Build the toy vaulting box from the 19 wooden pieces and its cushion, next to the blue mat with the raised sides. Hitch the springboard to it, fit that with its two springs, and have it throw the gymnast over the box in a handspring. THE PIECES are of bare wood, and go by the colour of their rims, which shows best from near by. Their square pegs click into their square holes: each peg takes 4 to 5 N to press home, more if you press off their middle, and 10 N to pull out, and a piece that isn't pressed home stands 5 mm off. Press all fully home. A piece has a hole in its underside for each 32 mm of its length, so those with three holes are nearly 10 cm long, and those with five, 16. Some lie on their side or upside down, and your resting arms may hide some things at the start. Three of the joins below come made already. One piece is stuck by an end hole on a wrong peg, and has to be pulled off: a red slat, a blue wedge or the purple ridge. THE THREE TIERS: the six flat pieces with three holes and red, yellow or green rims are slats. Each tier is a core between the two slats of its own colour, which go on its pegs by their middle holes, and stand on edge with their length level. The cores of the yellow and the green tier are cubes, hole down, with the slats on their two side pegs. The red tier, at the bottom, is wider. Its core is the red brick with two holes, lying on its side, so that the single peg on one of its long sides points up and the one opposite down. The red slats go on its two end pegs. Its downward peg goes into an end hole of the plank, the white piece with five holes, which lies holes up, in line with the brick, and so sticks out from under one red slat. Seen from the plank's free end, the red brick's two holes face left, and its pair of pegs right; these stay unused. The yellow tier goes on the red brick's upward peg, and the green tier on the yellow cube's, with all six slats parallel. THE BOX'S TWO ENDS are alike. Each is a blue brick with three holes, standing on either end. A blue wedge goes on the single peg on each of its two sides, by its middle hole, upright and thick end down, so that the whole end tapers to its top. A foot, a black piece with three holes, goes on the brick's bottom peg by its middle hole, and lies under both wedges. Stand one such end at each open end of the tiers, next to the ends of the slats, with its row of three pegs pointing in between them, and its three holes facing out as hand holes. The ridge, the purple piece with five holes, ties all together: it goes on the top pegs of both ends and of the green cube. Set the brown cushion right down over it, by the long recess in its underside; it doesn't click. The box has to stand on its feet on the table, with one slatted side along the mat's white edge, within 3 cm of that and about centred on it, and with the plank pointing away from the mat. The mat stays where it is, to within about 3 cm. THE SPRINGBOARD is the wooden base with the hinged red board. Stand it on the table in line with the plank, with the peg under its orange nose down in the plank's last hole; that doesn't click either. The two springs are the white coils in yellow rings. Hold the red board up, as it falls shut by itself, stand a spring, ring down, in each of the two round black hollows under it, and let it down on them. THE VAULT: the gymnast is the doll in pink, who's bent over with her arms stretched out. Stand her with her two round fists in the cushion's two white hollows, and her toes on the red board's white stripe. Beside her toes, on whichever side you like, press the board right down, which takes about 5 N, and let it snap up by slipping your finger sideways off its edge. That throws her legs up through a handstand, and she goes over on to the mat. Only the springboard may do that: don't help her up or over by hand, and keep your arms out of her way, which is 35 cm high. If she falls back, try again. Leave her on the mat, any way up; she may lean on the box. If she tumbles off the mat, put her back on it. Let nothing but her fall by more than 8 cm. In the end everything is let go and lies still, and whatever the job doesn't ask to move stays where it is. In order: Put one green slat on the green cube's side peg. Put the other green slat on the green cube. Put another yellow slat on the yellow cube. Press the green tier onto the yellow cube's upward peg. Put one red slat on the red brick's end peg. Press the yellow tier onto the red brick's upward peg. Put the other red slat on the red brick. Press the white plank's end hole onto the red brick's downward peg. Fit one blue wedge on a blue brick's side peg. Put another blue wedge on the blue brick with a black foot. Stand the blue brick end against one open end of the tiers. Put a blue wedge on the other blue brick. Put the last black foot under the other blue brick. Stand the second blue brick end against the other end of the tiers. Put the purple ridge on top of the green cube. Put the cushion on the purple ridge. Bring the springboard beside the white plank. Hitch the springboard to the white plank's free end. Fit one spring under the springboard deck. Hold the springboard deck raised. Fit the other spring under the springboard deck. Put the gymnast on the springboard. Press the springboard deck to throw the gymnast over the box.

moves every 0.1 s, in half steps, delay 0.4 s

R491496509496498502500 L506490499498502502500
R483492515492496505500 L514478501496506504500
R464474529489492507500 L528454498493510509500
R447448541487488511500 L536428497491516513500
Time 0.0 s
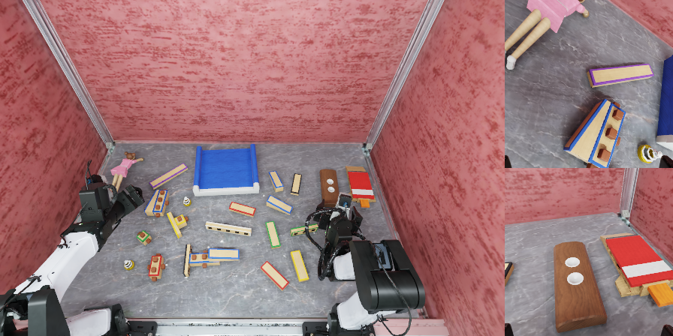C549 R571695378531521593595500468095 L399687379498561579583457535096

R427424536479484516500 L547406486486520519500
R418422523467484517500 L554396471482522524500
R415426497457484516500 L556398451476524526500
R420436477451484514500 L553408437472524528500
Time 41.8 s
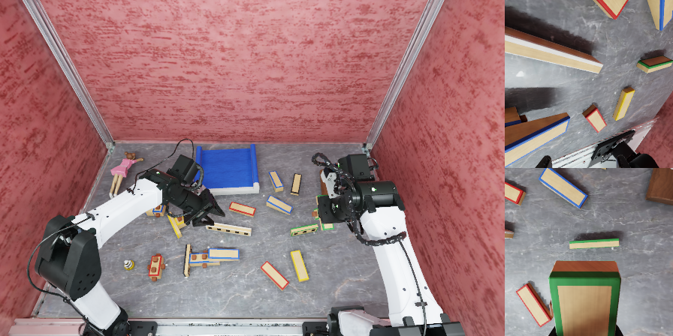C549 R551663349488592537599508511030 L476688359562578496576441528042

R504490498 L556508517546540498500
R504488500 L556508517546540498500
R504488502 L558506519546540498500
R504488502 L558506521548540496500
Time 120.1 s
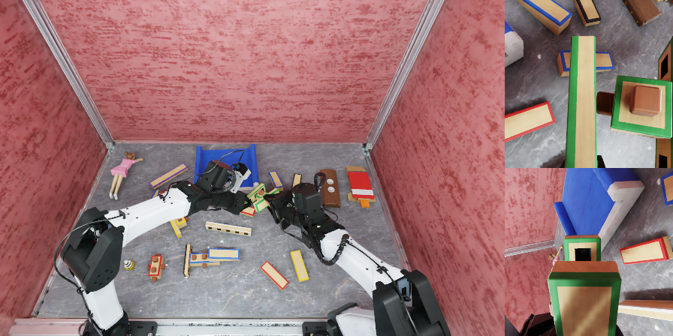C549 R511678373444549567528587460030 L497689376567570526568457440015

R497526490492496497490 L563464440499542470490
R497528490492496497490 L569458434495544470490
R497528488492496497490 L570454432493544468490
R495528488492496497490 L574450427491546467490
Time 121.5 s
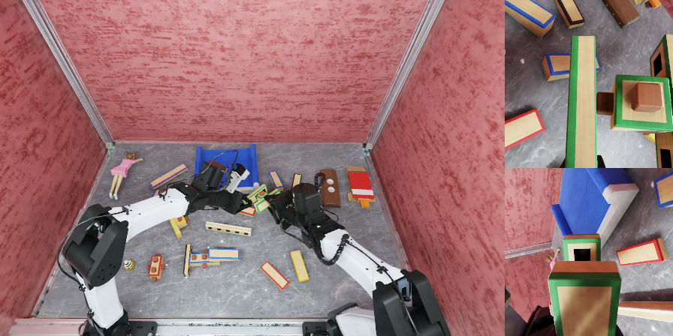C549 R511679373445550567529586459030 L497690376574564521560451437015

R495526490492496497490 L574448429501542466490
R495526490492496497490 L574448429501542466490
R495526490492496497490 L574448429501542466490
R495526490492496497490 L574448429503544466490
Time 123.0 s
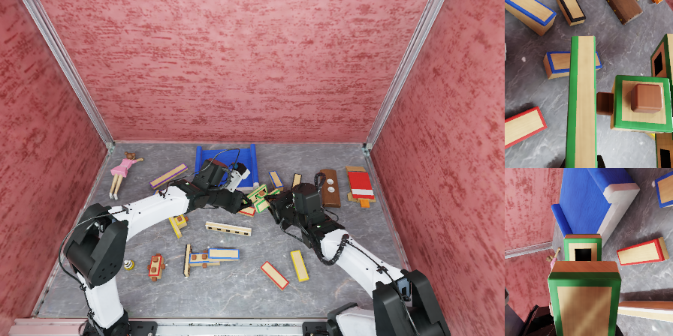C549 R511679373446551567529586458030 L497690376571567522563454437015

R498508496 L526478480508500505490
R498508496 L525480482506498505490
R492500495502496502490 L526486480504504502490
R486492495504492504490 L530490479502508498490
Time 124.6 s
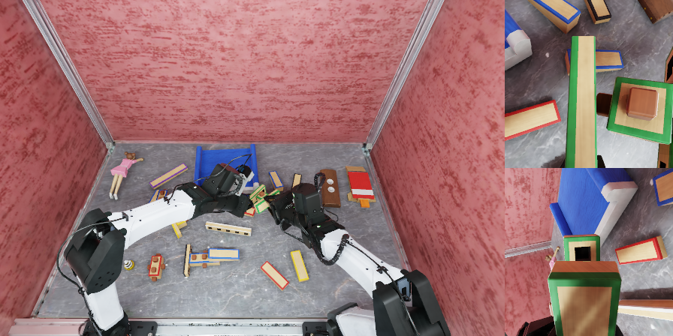C549 R511680372445551566529586458030 L497689375557575534576469443015

R463452495517482513490 L546516470495520492490
R463452495517482513490 L546516470495520492490
R463452495517482513490 L546516470495520492490
R463452495517482513490 L546516470495520492490
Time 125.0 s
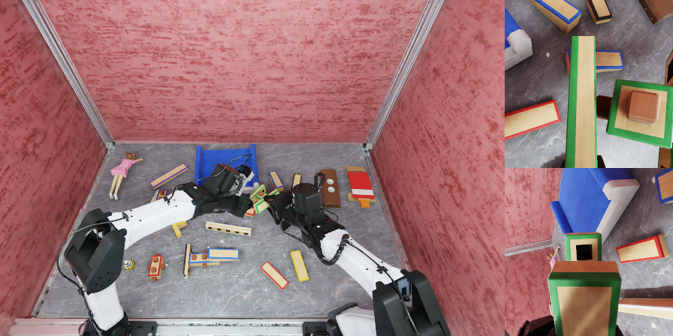C549 R511679372444550566529586458030 L497689375557575534576469443015

R463452495517482513490 L546516470495520492490
R468454497515484513490 L544514472495520492490
R468454497515484513490 L542514470496518494490
R468454497515484513490 L542514470496518494490
R468454497515484513490 L540514471493522489490
R468454497515484513490 L538514473491526485490
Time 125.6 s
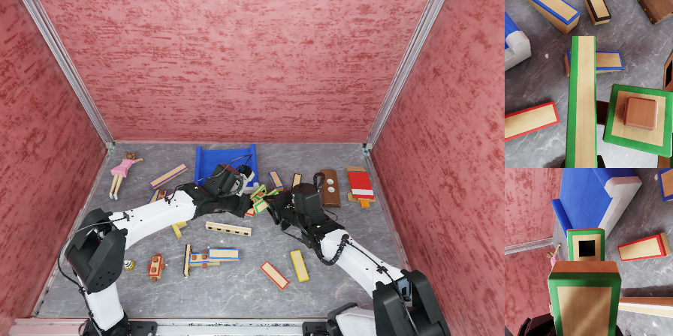C549 R510679372443550565529586459030 L498689375557575535576469443015

R468454497515484513490 L538516471488530479490
R468454497515484513490 L538516471486534475490
R470456497515486511490 L536518471488536475490
R470460497513486511490 L536520471488536475490
R472460496513486511490 L534520471488536473490
R471462494513486511490 L534520473488536473490
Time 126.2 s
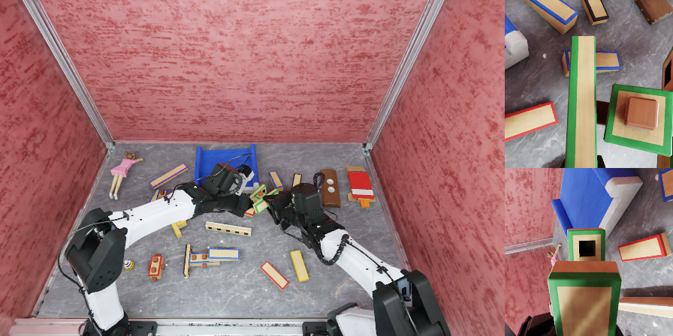C549 R510679372443550566529587459030 L498689375560573531573465442015

R471464494513486511490 L532520473490536473490
R471464494511486511490 L530520473490534475490
R473472494509486509490 L528518472492530479490
R477478494507488507490 L528514472494528480490
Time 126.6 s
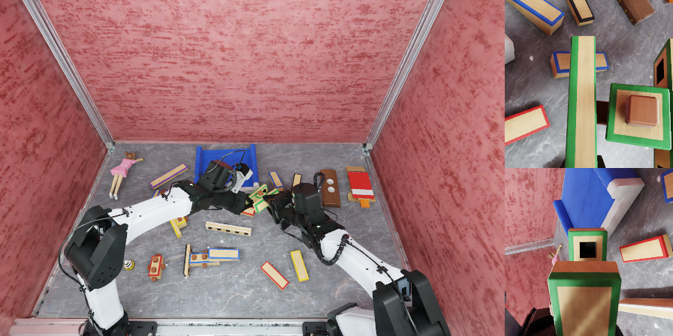C549 R510679372444549566529587459030 L498689375568569524566456439015

R481484494504490506490 L530510471496526482490
R483490493502492504490 L530506471496524482490
R493506493498494500490 L535488463500526482490
R499516494496498498490 L540474456502528480490
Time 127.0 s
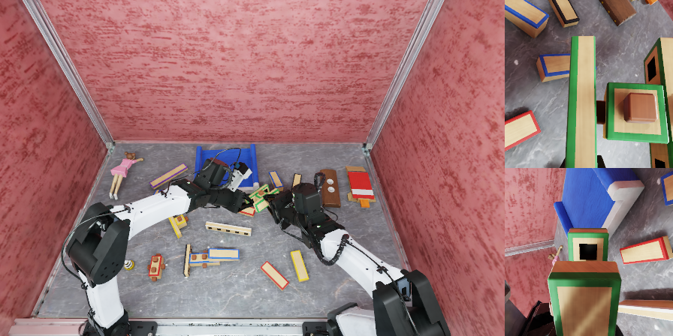C549 R511678373444549567528587460030 L499689376574565518559450436015

R503526492492500497490 L542466452504528480490
R501526492492500497490 L546460448500530480490
R501528492492498497490 L548456446498530478490
R501528492492498497490 L551452441494530478490
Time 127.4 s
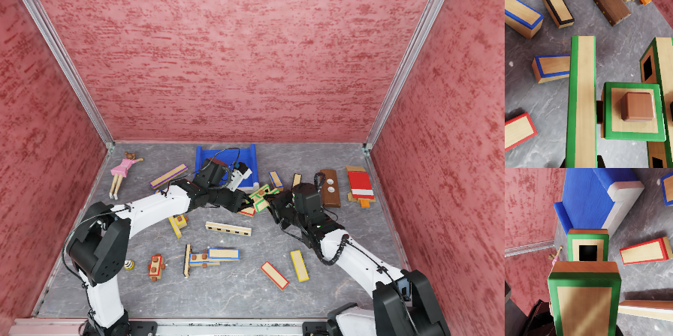C549 R511678373444549567528587460030 L499689376576563516556449435015

R501530492492498495490 L553448437492532477490
R501530492492498497490 L555446437492532477490
R501530492492500495490 L557446439504528476490
R501528494492500495490 L559446441514524473490
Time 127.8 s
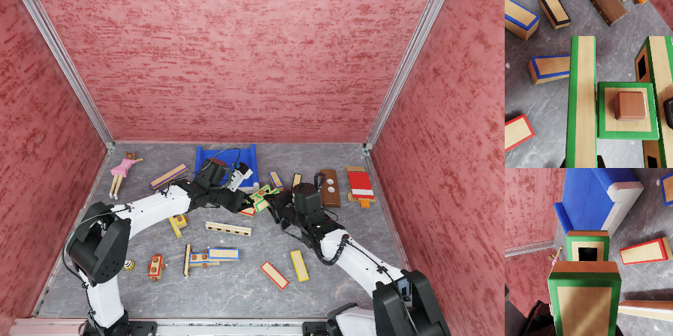C549 R511679373444549567529587459030 L499689375576563516556449434015

R501528494492500495490 L555448441511532467490
R499526494494498497490 L551448443505538459490
R500522496494500497490 L550442446506542471490
R500522496494498497490 L550442446506544481490
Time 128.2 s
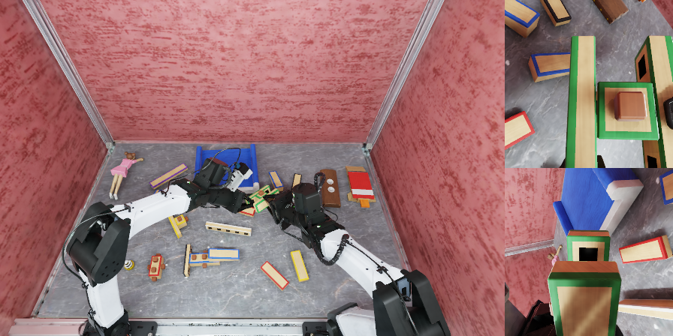C549 R511679373444550566529586459030 L500689375575564516556450435015

R500524496494500497490 L551442443504540480490
R502524496494500497490 L553442443502534474490
R503530494492500495490 L557448441502532472490
R503530494492500495490 L557450441502532472490
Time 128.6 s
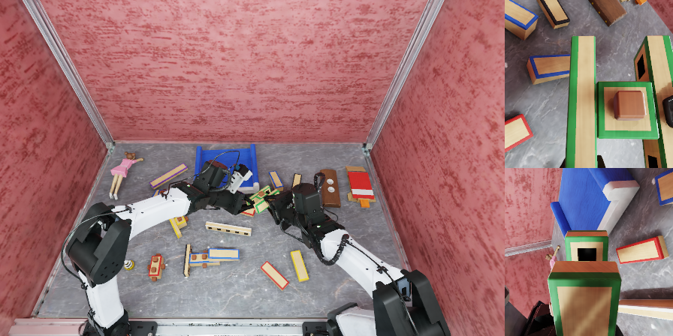C549 R511679372444550566529586459030 L499690375576562516555449434015

R503530494492500495490 L557450441502532472490
R503530494492500495490 L557450441502532472490
R503530494492500495490 L557450441502532472490
R503530494492500495490 L557450441502532472490
R503530494492500495490 L557450441502532472490
R503530494492500495490 L557450443502532472490
R503528494492500497490 L548460452502528476490
R504524496494502497490 L541468460500522480490
R504522496494502497490 L537474465500520482490
R504522496494502497490 L531480469499516484490
R506518496496502496527 L524488478499512488490
R506516496496502496527 L515498485497506492490
R506514497496502498524 L507506491497502494490
R508512497 L485520511496492502490
R508512497 L477520518496490502490
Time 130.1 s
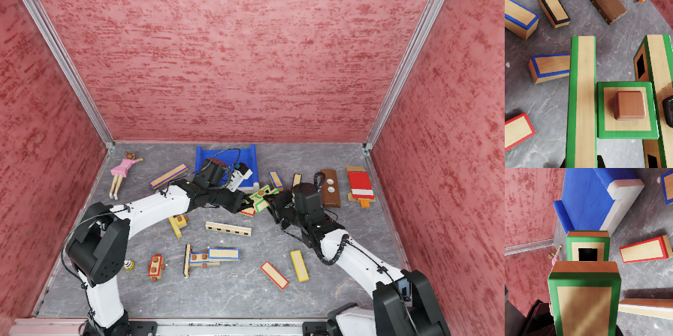C549 R511678373444550566529587460033 L499689375576563515555450433015

R508512497 L477522516496492502490
R513508493 L479522516496492504490
R517504489 L481522514496494504490
R524498478 L481522512496494504490
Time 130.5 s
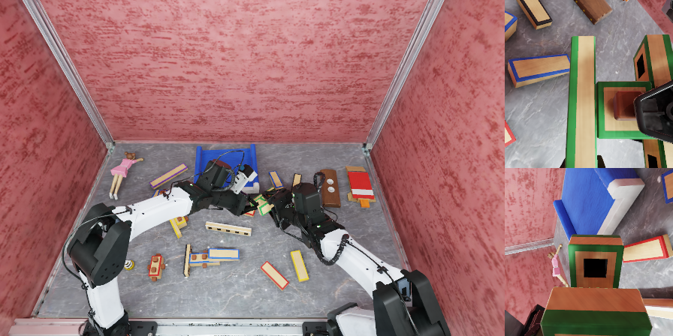C549 R510678372444549566529587460056 L503688372578561513551448431015

R529492467 L481522512496494504490
R540488456496502496500 L485522513500498504490
R546494448494502495500 L489524515503502506490
R549498442491500493500 L496528518507510509490
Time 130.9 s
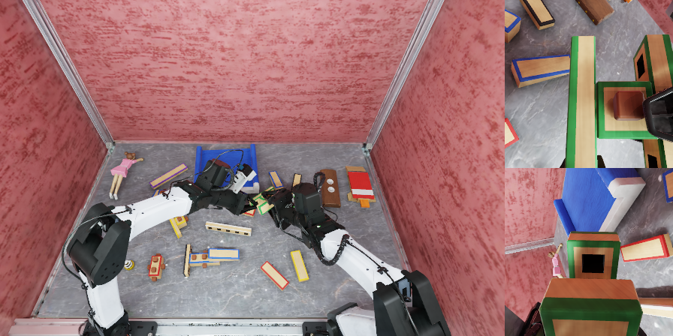C549 R511677372443549566528587460056 L502688373578561513552448432015

R549498440491500493500 L502532520509516513490
R540514446487500493500 L512538523515526517490
R530528453483498493500 L515546517518534519490
R519540468483498493500 L517550511518542519490
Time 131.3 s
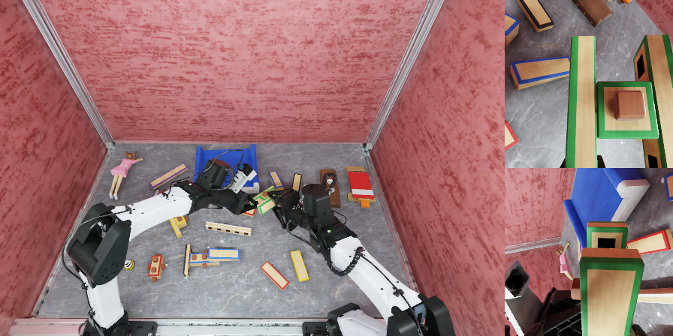C549 R516669367443545569527589463056 L503687373579561513550450429015

R514542477485500493500 L517554507518546519490
R511538483487500493500 L518554498517550517490
R509534485489500493500 L517556492517550515490
R509532485490500495500 L515556487517552515490
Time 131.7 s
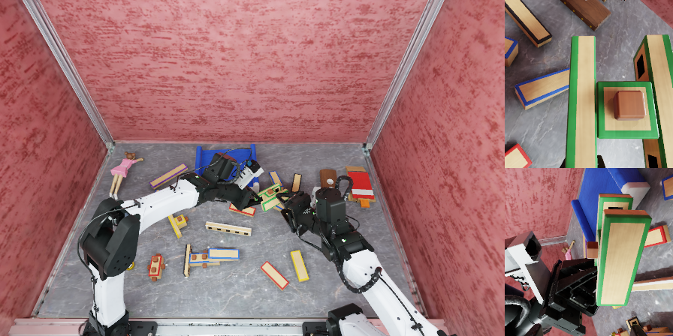C549 R520666362443546568527589463056 L507688378577563510543461418015

R509532487490500495500 L513558487517552513490
R509530487492500495500 L513558485515552511490
R509530487492500495500 L509560483515552509490
R509530489492500495500 L508562479513554509490
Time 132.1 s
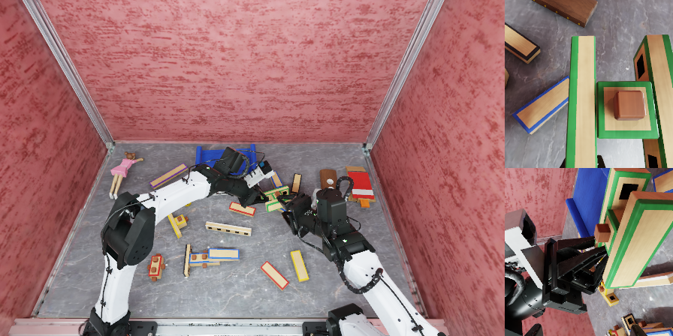C549 R520667361443547568528588462056 L513690380574567501524475406015

R509530489492502495500 L506564477513554507490
R509530489492502495500 L504574474510554505490
R509530489492502495500 L499580470508552505490
R509530489492502495500 L494572472501540506490
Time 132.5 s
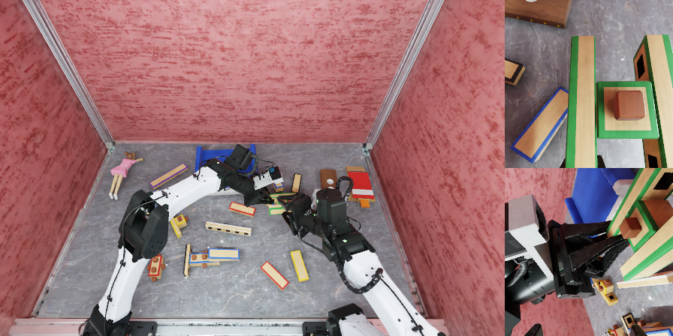C549 R520667361443547567528588462056 L517694381572569493501489401015

R509530489492502495500 L490570475496530504490
R509528489492502495500 L486562477492520505490
R507520493494502497500 L486558479492516503490
R506510497 L488558481490514503490
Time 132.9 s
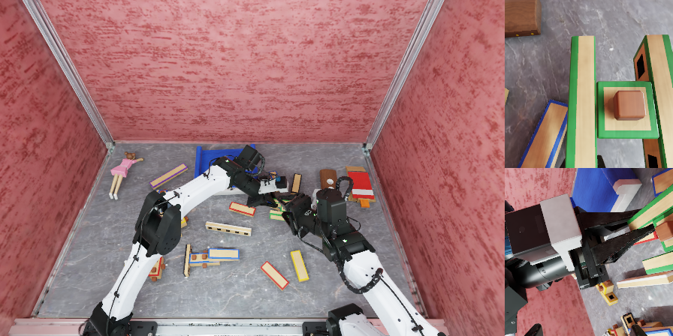C549 R520667361443547567528588462056 L521700380569571484477501403015

R506506499 L488562481488512503490
R506506499 L489558483486508503490
R506504499 L489556485486506503490
R506506499 L487554485486504503490
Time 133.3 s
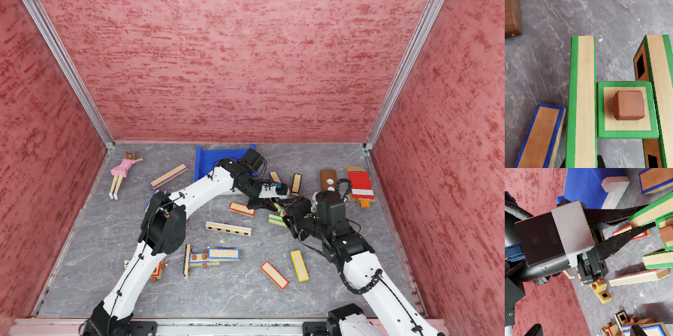C549 R521670359444550566529586459056 L521703379568571482469505405015

R506506501 L487558485486504503490
R506506501 L487560483484504505490
R506504501 L485554483484504505490
R506506501 L485550485484502505490
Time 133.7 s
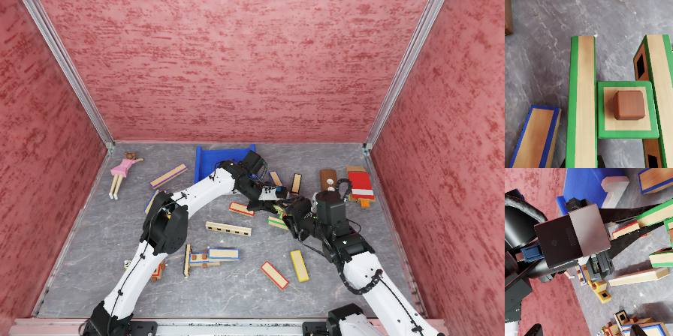C549 R521670359444550566529586459056 L522705379568571481467506406015

R506504501 L485546485484502505490
R506504501 L485546485484502505490
R504504502 L485546485484502505490
R504504502 L485546485482502506490
